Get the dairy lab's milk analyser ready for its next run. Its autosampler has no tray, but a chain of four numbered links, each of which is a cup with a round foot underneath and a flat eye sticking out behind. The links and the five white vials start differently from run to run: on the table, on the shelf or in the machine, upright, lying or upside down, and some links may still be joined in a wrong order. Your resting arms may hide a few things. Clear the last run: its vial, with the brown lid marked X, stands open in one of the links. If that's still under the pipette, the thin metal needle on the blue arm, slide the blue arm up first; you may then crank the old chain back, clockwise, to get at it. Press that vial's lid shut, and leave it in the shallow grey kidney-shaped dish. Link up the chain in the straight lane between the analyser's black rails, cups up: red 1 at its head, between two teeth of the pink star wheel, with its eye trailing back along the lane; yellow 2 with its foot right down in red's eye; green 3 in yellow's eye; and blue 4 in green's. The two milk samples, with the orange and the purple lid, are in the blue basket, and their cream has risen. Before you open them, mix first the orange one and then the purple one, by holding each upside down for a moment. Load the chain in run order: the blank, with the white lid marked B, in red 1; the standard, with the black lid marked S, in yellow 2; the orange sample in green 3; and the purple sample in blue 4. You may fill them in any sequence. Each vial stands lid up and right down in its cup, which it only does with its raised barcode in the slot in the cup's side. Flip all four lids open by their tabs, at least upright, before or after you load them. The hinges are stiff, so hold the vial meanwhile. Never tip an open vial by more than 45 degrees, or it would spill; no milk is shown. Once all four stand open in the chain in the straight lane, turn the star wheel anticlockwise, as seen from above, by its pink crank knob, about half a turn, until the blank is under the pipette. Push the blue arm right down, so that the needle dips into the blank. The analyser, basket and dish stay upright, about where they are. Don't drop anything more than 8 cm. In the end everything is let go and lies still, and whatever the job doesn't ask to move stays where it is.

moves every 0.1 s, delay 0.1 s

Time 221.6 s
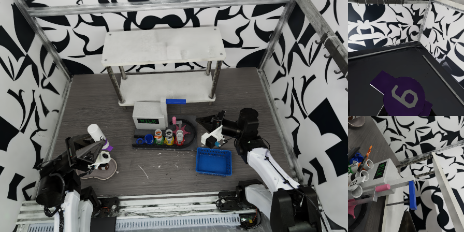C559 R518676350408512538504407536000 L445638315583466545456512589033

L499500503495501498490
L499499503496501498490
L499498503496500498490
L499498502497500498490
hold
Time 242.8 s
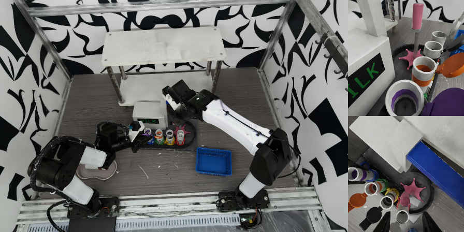C559 R498686360471588537579500562044 L469713354585530543545499411032

L498499498
L498498499
hold
hold
hold
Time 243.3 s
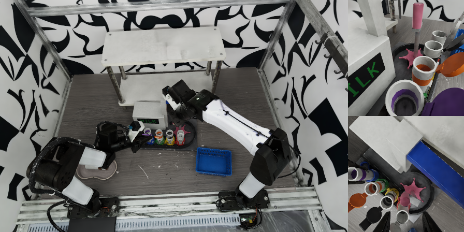C559 R498686360471588537579500562044 L469713354585531543546500411032

hold
hold
hold
L499501498
L499501499
L500501499
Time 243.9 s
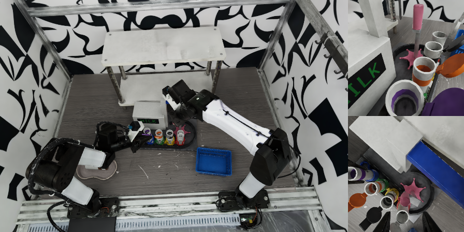C559 R498686360471588537579500562044 L468712354585530544546500411032

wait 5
L500503499
L499504498
L499506498
L500507499
L500508500
L500509500
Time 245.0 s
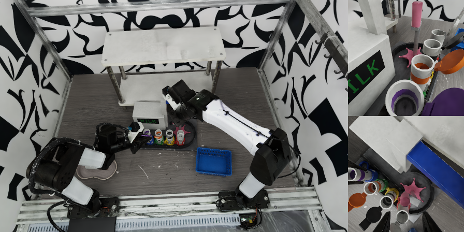C559 R498686360471588537579500562044 L468713353585531544546500411032

L500509500
L500509500
L500507500
L500505500
L499505499
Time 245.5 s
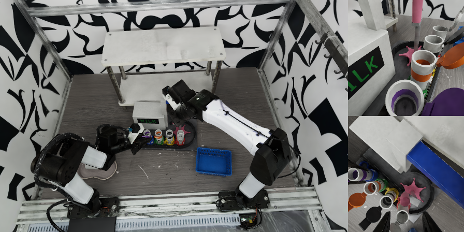C559 R497686360471588537579500562044 L468715353585530544546501411032

L499505499
L499505499
L500505500
L500505499
L499505499
